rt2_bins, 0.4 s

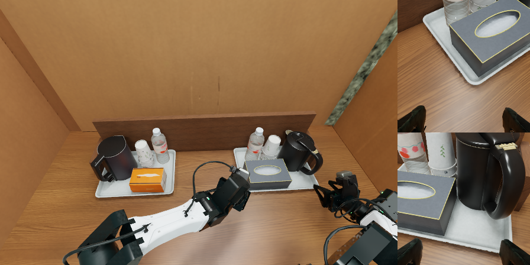R 292 -427 162, 88 21 -42, 23 -97 -1, 60. L 293 -103 163, 64 -44 -63, -56 -83 1, 59. Camera -43 31 820, 69 0 -73, -2 -100 -2

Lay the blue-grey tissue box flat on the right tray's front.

1 128 128 128 128 128 128 81 128 128 128 128 128 128 81
